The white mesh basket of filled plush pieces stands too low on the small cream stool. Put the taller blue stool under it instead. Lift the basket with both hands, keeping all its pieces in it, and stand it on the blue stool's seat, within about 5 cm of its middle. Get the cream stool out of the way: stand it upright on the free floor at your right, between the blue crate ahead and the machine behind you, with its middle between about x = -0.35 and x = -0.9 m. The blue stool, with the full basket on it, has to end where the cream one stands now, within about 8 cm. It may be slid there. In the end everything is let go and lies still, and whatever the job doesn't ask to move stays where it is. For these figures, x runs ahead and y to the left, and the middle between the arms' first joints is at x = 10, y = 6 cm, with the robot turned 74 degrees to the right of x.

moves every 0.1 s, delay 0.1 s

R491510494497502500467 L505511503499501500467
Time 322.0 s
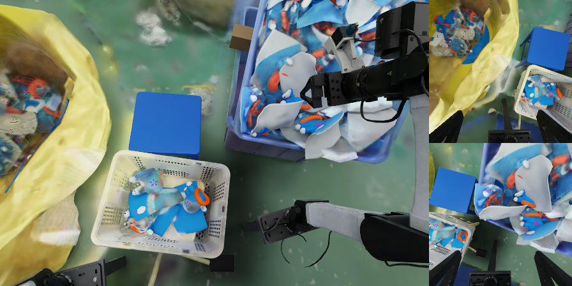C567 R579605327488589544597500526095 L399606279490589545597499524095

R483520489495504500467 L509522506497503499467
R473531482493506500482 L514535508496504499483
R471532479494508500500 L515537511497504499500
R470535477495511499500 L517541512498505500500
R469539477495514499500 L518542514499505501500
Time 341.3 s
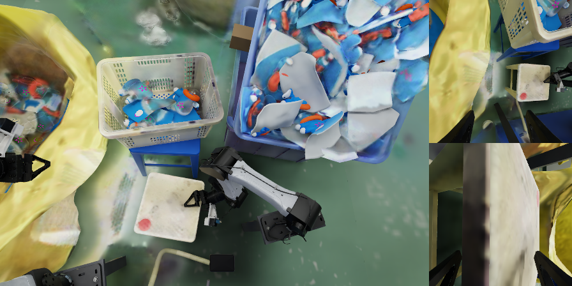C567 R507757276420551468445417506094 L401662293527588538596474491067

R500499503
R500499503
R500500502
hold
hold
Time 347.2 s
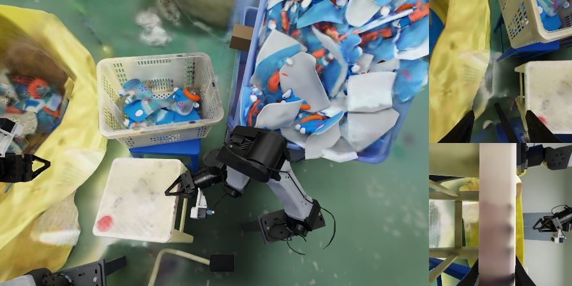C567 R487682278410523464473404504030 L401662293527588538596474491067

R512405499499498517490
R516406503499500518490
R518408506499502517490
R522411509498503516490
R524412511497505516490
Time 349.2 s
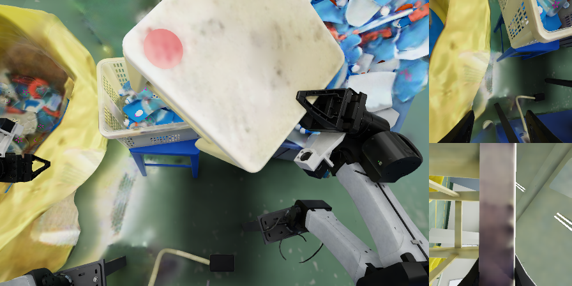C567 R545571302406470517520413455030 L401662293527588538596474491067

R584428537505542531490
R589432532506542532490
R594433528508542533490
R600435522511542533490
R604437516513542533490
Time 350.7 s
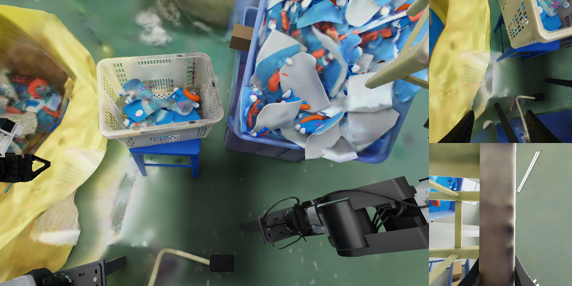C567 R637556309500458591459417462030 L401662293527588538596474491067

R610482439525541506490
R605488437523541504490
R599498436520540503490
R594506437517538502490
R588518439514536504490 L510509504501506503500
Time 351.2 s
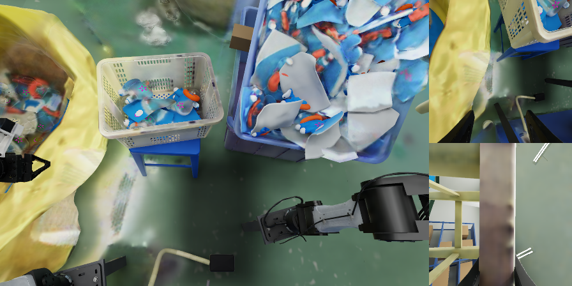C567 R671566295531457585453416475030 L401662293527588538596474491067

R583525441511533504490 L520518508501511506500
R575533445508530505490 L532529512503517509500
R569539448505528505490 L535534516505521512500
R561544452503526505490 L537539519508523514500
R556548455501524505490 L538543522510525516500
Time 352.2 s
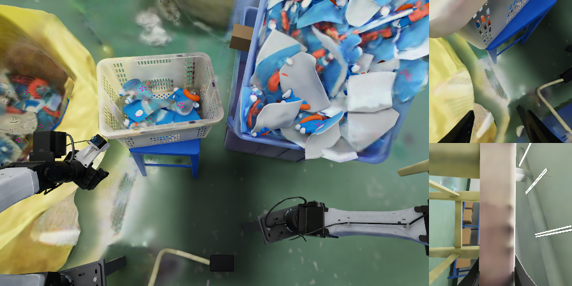C567 R709623272566482573478402496030 L433688297523592532579501439067

R529569469495512506490 L544535531522524518500
R526568469495511505490 L545533534524523517500
R524568470494510504490 L546531534526522517500
R520570471494509504490 L547529534528521516500
R517573472495508504490 L548526535529520516500
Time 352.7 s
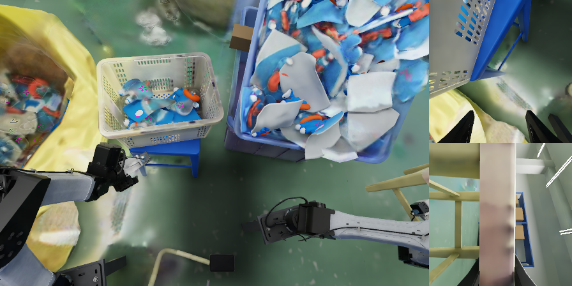C567 R713658265570497572497400499030 L454705303518589542550529418067

R513577473495508505490 L550523537532519515500
R510579475495507505490 L553518540534518513500
R506580477495507504490 L551515537535516511500
R504580478496506504490 L549512532535515510500
R500581480496505504490 L543509527533512509500
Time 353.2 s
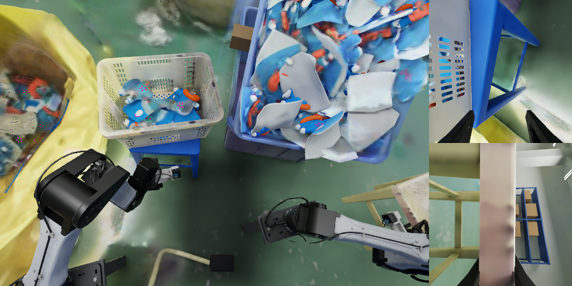C567 R713693258572508569509400502030 L474719310518576562518560422067

R496581481496505504490 L540506522531510508500
R493578483497504503490 L534503518528508506500
R491576485497503503490 L529501514526507504500
R490569488498502502490 L516498510519503502500
R489562490 L506496508513501501500
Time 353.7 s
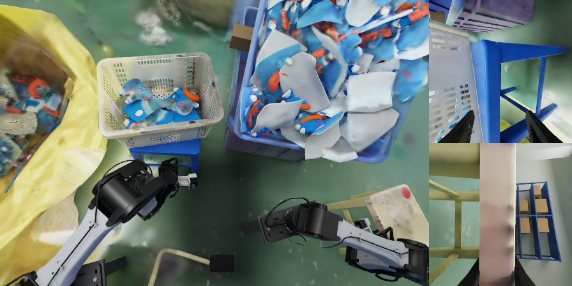C567 R709726253574514565516401503030 L490726315523557579499581441067

R490552492 L500493506509499500500
R491544493 L500495505506499499500
R492535494 L499499503504499499500
R493529494 L499500502504499499500
R496519495 L499501502503499500500
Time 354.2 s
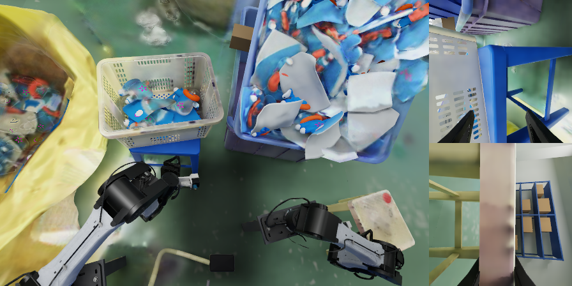C567 R704745251575514565515401504030 L491724316523551583498585448067

R498511496 L498502500
R500506496
R501505497
R502505496
R502505496
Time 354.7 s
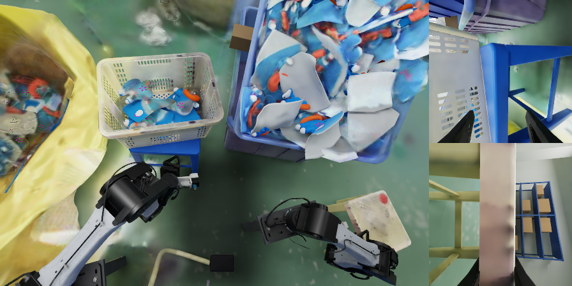C567 R703748251575514565515401504030 L490724317523549584499586450067

R501505496 L500502499
R498505498 L501502499
R497505500
R498504502
R499503502
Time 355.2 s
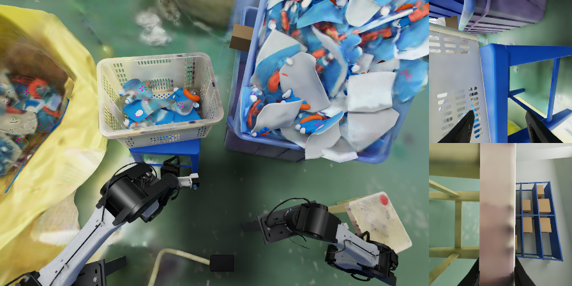C567 R703748249575514565515401505030 L491724317523549584499586450067

R499502501
R500502501
R500502501
R498504500500501502540 L499505509500500500500
R496507500500501503540 L499509518502500500500
R493512499500502506540 L499512525
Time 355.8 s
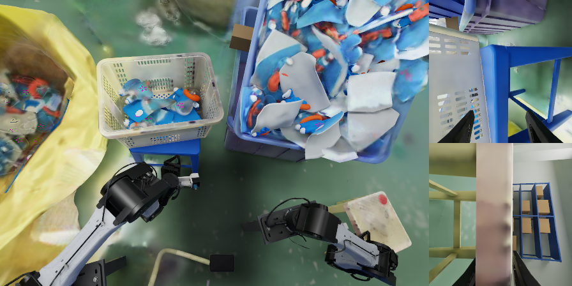C567 R703748249575513565512401506052 L492725318523548585499587451067

R490519498501503510528 L496514526502501501500
R486524497501504513522 L496514526502501501500
R483527496502504515510 L498514526502502501500
R479527494503504516500 L500514523501503501500
R478526493503504515500 L500513522501503501500
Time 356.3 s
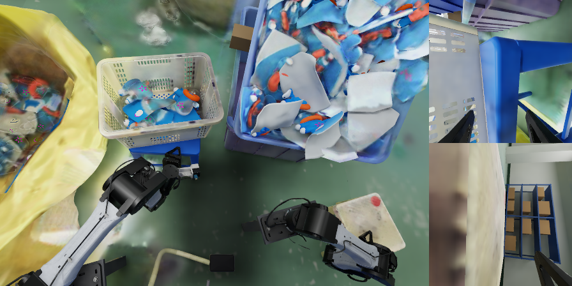C567 R700751249574516565514401509094 L491729329521543588500590456067

R474523490504504514500 L500510513
R470521488506504513500 L499508505
R465518486508504511500 L500505499498502501500
R462515485509505509500 L500504499
R460512487509508510500 L500504499
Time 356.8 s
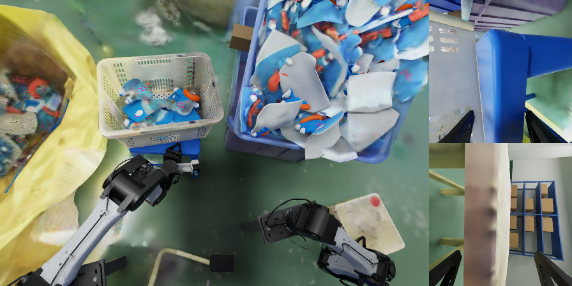C567 R693753242576518562516402508095 L491731334522542588500590457067

R458511490509511512500 L500503500
R463510495507515517500 L500503500
R472505494505518519500 L499502500
R483500490501520520500
R491497483498521519500
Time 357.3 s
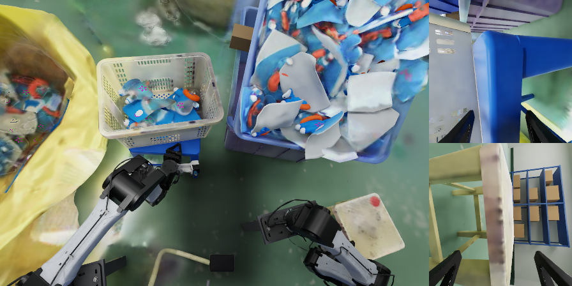C567 R679753240582522553525403501095 L491732333523543587499590456067

R495502483499517516500
R495509487501513513500
R494515493503509512500
R491516497505507512500
R491515499505506512500
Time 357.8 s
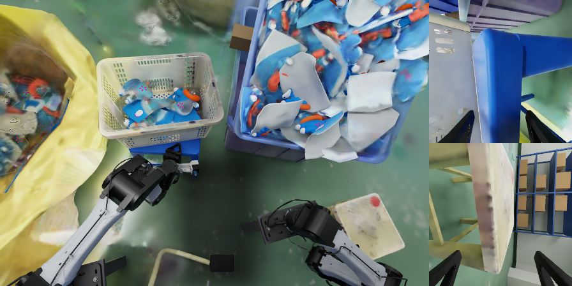C567 R679749235586528542530405504095 L491732333523543587499590456067

R490515499506506512500
R491513500506505511500
R494510500505503508500
R497507500504502506500
R499504501502501503500
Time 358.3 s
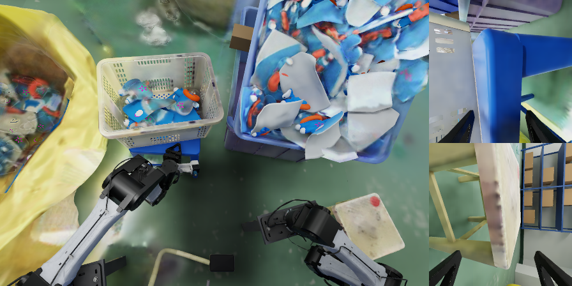C567 R677752235586534538537407500095 L491732333523543587499590456067

hold
hold
R499500502
hold
R499500502
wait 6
L500500500500500500460
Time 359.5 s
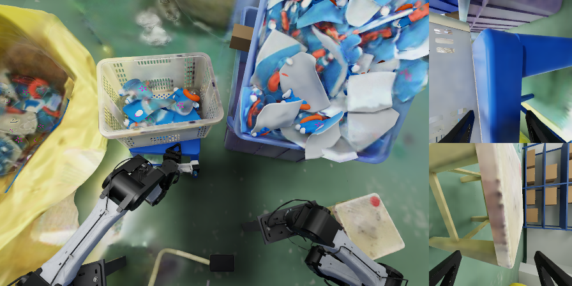C567 R677752235585536538539408498095 L491732333523543587499590456067

L500500500500500500460
L500500500500500500460
L500503498499501500460
L500503499499501500460
L500503499498501500460
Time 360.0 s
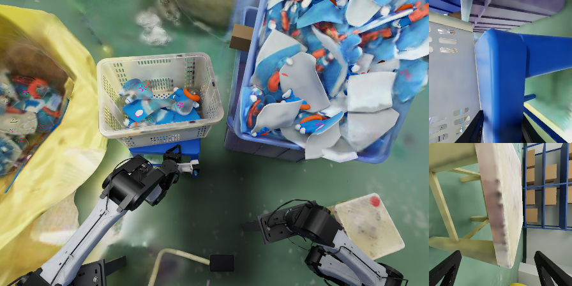C567 R677752235586535538539408498095 L491731334523542588499590457043

L501498494
L502494488
L505493478
L506493471498499500490
L512492463
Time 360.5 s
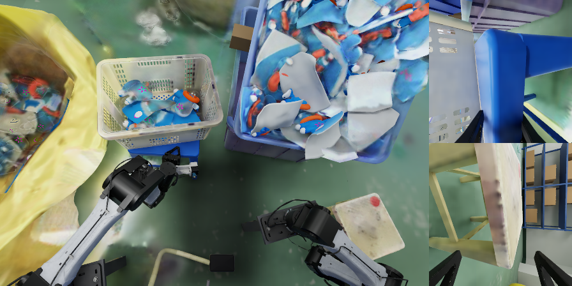C567 R677752235586535538539408498095 L490731331523541588498591458043

L516491457
L518491452
L519491449
L520491447
L521490446
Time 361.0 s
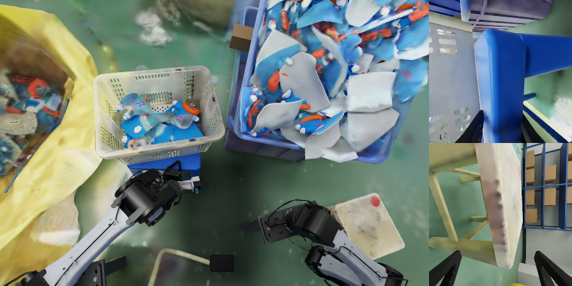C567 R677752235586535538539408499095 L492731314520541589499591458042

L520491446
L520491446499503499490
L519490446499504499490
L518490445499505499490
L517490445500506499490
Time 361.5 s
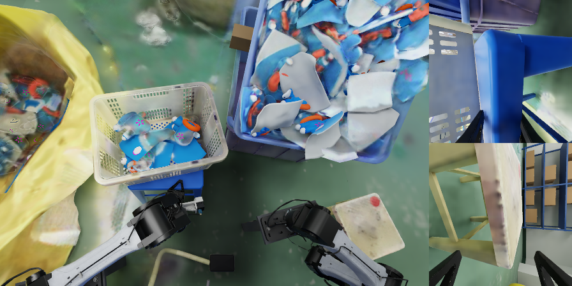C567 R677752235586535538539408499095 L496731294519542589500591457042

L516489445500506499490
L514489445500507499490
L511490445500507499490
L509490445500508499490
L507489446500508500490
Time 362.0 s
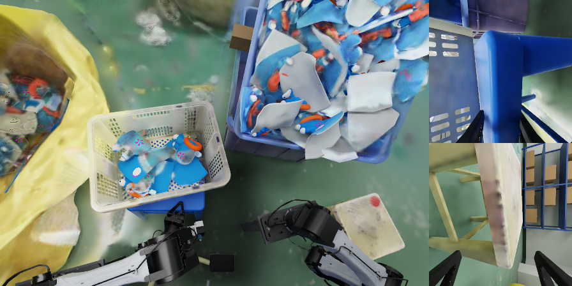C567 R677752235586535538539408499095 L497731273523542588499591458042

L505490449500507500490
L504491452500507500490
L504491458500506500490
L503492463499506500490
L503492469499505500490
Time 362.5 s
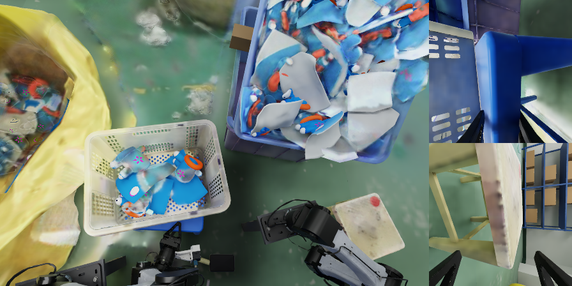C567 R677752235585535538539408498095 L496731255530540587496591459041

L503493473499504500490
L504492481499503501490
L505492487498503501490
L507492491498503500490
L507493493498503500490
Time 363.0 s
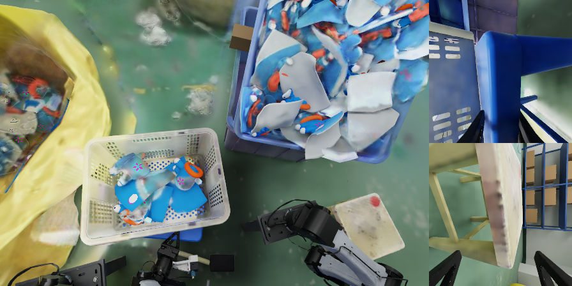C567 R677752235585535538539408498095 L495731249531540586495591460040

L507493493498503500490
L507493493498503500490
L507493493498503500490
L507494494
L507497496
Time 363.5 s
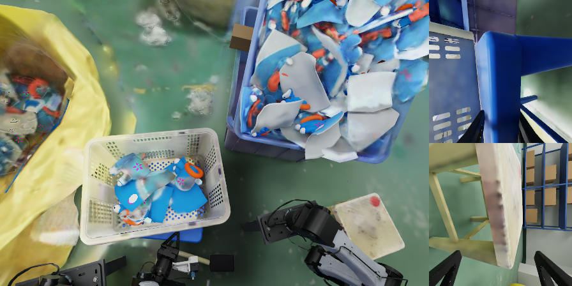C567 R677752235585535538539408498095 L495730248532541585495591458040

L506498497
L506498498
L505498498
L505498498500501500540
L505498498500501500540
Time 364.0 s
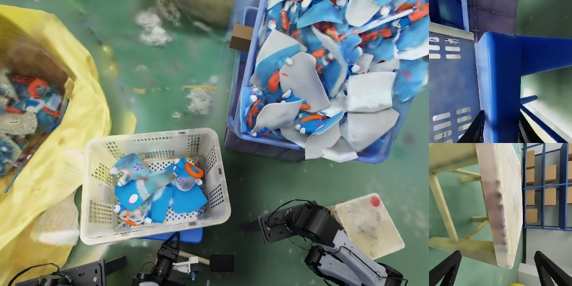C567 R677752235585535538539408498095 L496730247532542585494590458043

L504499499501501500535
L492503508502496500500
L485506511502494501500
L485506511502494501500
L486505508502495500500
